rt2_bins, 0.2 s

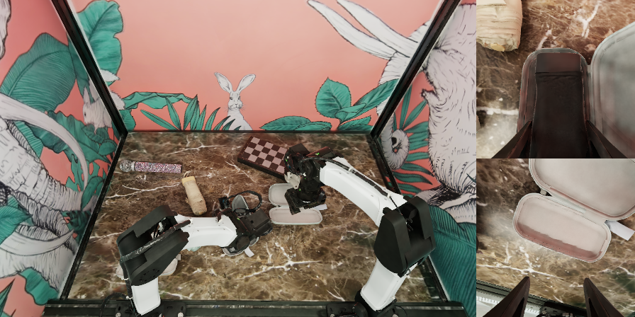R 287 -147 128, 1 0 -100, 36 -93 1, 59. L 258 85 30, 53 20 -82, 35 -94 0, 57. Camera -133 55 895, 63 0 -78, 1 -100 0

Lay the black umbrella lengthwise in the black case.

0 128 128 128 128 128 128 90 128 128 130 128 128 128 100
